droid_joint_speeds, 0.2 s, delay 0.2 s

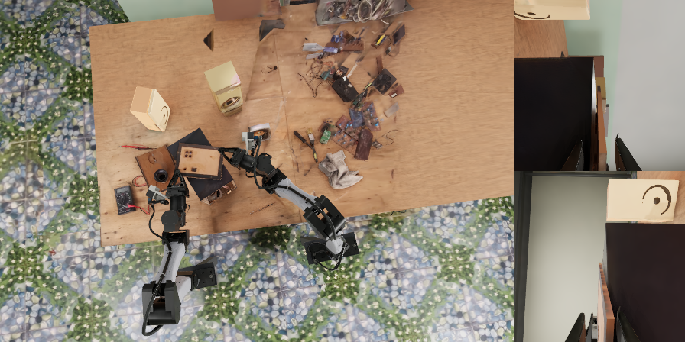R joints 33 118 74 42 -20 88, 463 67 233, 59 81 -2, 1 -2 -100, 23. L joints -9 79 28 50 0 -90, 410 242 232, 99 -16 -1, 0 0 100, 23. Camera 157 -2 1307, 19 -4 -98, -20 -98 0

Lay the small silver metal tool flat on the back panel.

[-0.10, -0.22, -0.38, 0.15, -0.11, 0.00, 0.74, 0.10, -0.41, -0.28, -0.13, 0.11, 0.01, 0.74]
